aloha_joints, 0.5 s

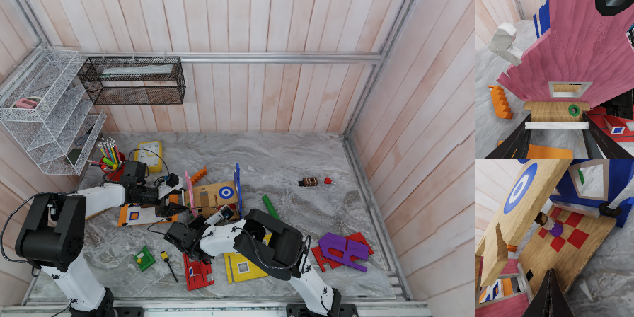R joints 66 124 72 -16 55 106, 305 26 33, 84 -15 -53, -48 -65 -59, 2. L joints -7 103 55 -15 56 57, 343 119 90, 15 -85 -50, -98 -18 1, 68. Camera -124 -62 877, 64 -1 -77, -1 -100 0
[-0.119, 1.804, 0.961, -0.261, 0.972, 0.997, 0.73, 1.152, 2.158, 1.257, -0.271, 0.959, 1.855, 0.02]

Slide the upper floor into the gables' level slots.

[-0.126, 1.777, 0.931, -0.243, 0.958, 0.978, 0.60, 1.144, 2.157, 1.254, -0.264, 0.935, 1.850, 0.03]
